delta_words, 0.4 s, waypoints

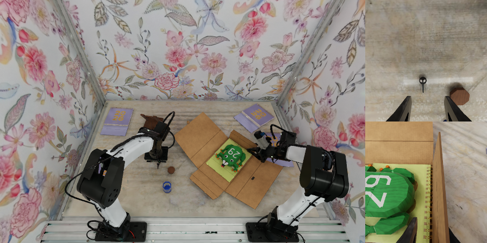R 358 828 507, -61 59 53, 67 1 74, 26. L -110 816 437, 2 99 17, 100 -1 -4, 42. Camera 878, 1 77 64, 100 -1 0

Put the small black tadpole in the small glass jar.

R tipaway 0 close 1 L left 9 down 49 away 3 tipaway 1 close 1
